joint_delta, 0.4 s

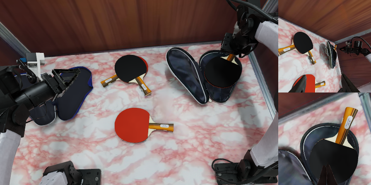R joints -3 114 94 -48 3 18, 468 -339 121, 37 -6 -93, -34 -94 -7, 0. L joints 12 56 49 -26 50 -31, 297 241 280, 68 -64 -35, -14 -59 80, 57. Camera 0 2 729, 44 6 -89, -3 -100 -9

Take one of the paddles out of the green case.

R452696814300519578552 L500500505501497497499
